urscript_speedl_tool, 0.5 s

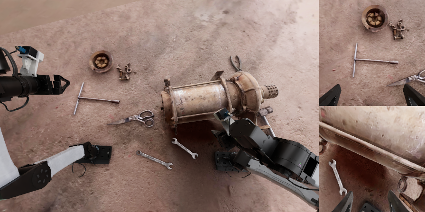R 238 564 46, -24 88 40, 84 -1 54, 55. L -414 461 214, 2 88 48, 100 0 -5, 95. Camera 774, -2 97 25, 100 2 0

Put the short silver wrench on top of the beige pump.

speedl(in_tool([-0.057, -0.099, 0.086, 0.14, 0.03, -0.25]), a=5) # right
rq_move(110) # right
speedl(in_tool([0.000, 0.000, 0.000, 0.00, 0.00, 0.00]), a=5) # left
rq_move(0) # left
